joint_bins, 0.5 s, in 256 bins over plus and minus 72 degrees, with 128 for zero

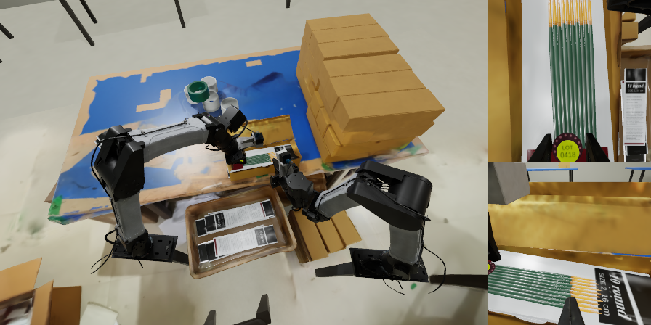R joints 59 120 42 65 33 8, 321 -42 80, 89 42 -19, 42 -91 -2, 0. L joints -40 115 88 -44 12 32, 329 80 80, 12 -36 -92, -96 -27 -1, 31. Camera -77 12 739, 51 8 -86, 7 -100 -5

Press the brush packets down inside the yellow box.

128 128 128 127 128 128 0 128 128 128 128 128 128 81
